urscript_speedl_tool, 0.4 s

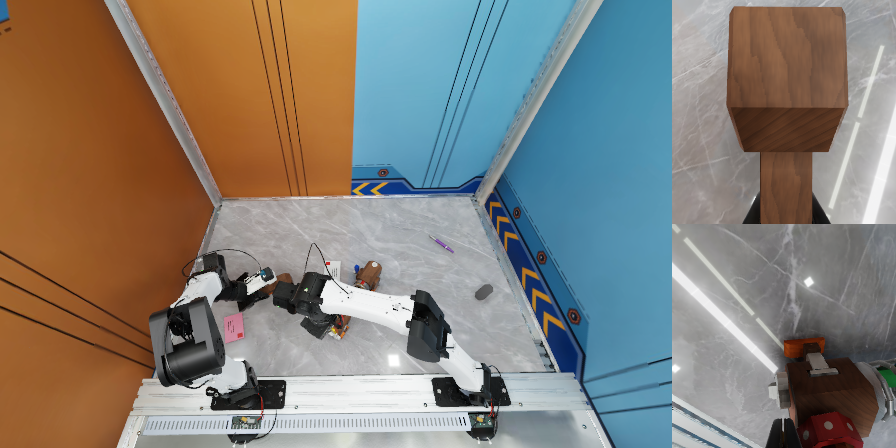R -41 799 274, 10 99 9, 59 -13 80, 3. L -245 840 389, 55 78 29, 38 8 -92, 22. Camera 892, -1 78 63, 100 2 0

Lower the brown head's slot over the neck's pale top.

speedl(in_tool([-0.019, 0.001, 0.004, 0.00, 0.00, 0.00]), a=5) # right
rq_move(248) # right
speedl(in_tool([0.000, 0.000, 0.000, 0.00, 0.00, 0.00]), a=5) # left
rq_move(255) # left
